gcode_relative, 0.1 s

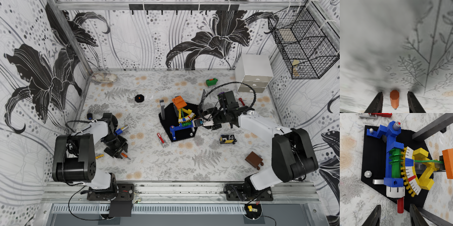R 312 -111 103, 26 59 -76, 85 23 47, 40. L 174 280 14, -14 -22 -96, 83 -55 0, 32. Camera -125 39 903, 52 1 -86, 0 -100 -1

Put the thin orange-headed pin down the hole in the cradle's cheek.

T1 G91 G1 X0.0 Y0.0 Z0.0 A0.0 B0.0 C0.0 S40.0
T2 G91 G1 X0.0 Y0.0 Z0.0 A0.0 B0.0 C0.0 S0.0
